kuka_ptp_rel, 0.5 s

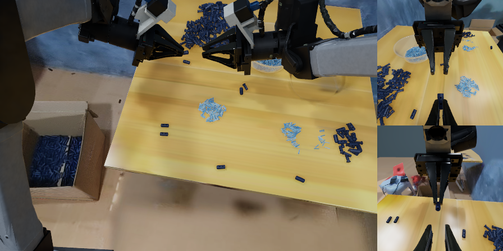R joints 22 133 84 26 -66 -20, 437 37 113, -1 99 -16, 100 0 -2, 18. L joints -7 128 96 -43 67 73, 436 102 113, -1 -92 -38, -100 0 2, 7. Camera 37 58 557, 44 3 -90, 4 -100 -1

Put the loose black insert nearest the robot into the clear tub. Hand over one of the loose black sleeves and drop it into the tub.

R: PTP_REL {A1 0.89, A2 0.92, A3 -0.01, A4 2.42, A5 0.85, A6 1.76}
R: GRIP(17.7)
L: GRIP(1.4)
